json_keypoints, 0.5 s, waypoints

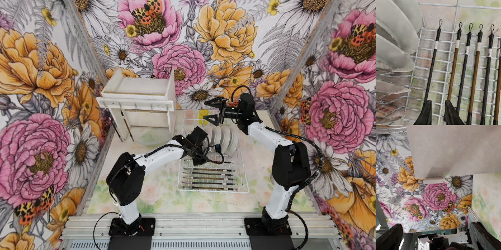R 435 -32 323, 14 99 -3, -7 -2 -100, 87. L 281 -36 131, 17 -51 -84, -98 -13 -12, 17. Camera -128 59 873, 65 0 -76, 0 -100 0
{"right": {"points": [417.9, -150.6, 326.6, 439.2, -31.1, 376.7, 431.2, -32.7, 270.2]}, "left": {"points": [261.2, 25.9, 232.2, 262.8, -37.9, 128.9, 299.4, -33.1, 133.3]}}

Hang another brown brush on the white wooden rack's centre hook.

{"right": {"points": [417.2, -150.6, 332.0, 435.7, -31.6, 384.0, 433.6, -32.3, 277.7]}, "left": {"points": [262.1, -36.8, 215.1, 244.3, -80.1, 103.1, 281.3, -80.7, 103.6]}}
